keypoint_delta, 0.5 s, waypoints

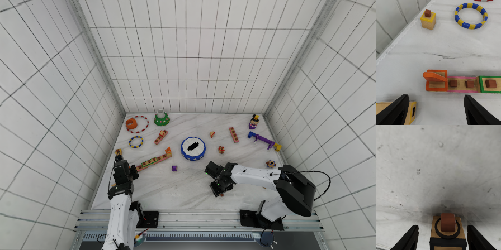R 174 872 267, -2 100 0, 91 2 42, 56. L -332 799 345, -34 69 64, 88 0 48, 62. Camera 893, 0 76 65, 100 0 0

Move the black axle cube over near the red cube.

R507504496513503496504499493 L500500500504500502496500498
